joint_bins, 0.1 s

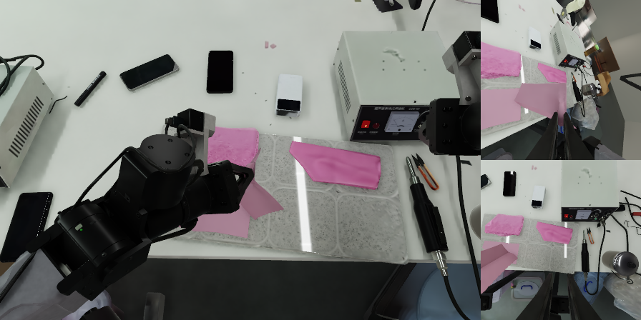R joints -13 75 99 -83 -7 -12, 277 -271 322, 51 2 -86, 2 -100 -1, 21. L joints -41 55 49 -23 7 -48, 238 2 255, 58 -65 -49, -22 -70 68, 8. Camera 1 3 701, 51 1 -86, 2 -100 0

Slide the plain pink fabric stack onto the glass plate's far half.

128 128 128 128 128 128 61 129 122 120 136 128 130 0
